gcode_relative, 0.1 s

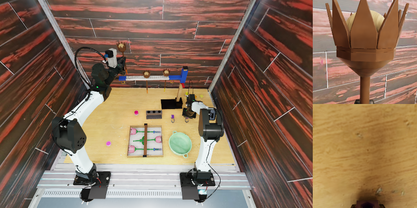R 445 -318 15, 28 -7 -96, -24 -97 0, 20. L 546 136 460, 86 -44 25, -46 -89 -1, 7. Camera -112 -47 859, 63 -2 -78, 0 -100 2

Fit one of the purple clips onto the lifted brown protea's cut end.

T1 G91 G1 X0.0 Y0.0 Z0.0 A0.0 B0.0 C0.0 S0.0
T2 G91 G1 X0.0 Y0.0 Z0.0 A0.0 B0.0 C0.0 S0.0
